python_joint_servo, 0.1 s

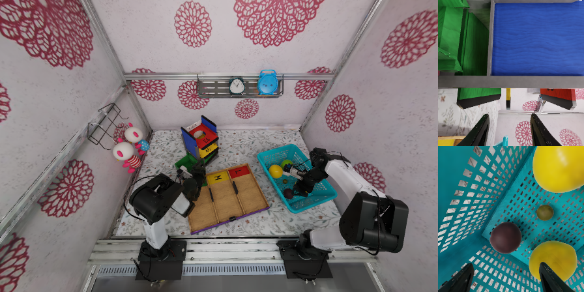R joints -13 88 62 -66 -12 -64, 247 -329 96, 2 20 -98, 78 -62 -11, 76. L joints -31 108 20 87 -19 -91, 374 146 130, 98 -20 -1, 1 -1 100, 50. Camera -61 61 800, 64 0 -77, -1 -100 0
right.servo_j([-0.232, 1.536, 1.080, -1.160, -0.208, -1.119])
right.gripper.move(0.076)
left.servo_j([-0.547, 1.885, 0.351, 1.513, -0.338, -1.591])
left.gripper.move(0.050)

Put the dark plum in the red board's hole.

right.servo_j([-0.233, 1.538, 1.079, -1.176, -0.221, -1.123])
right.gripper.move(0.075)
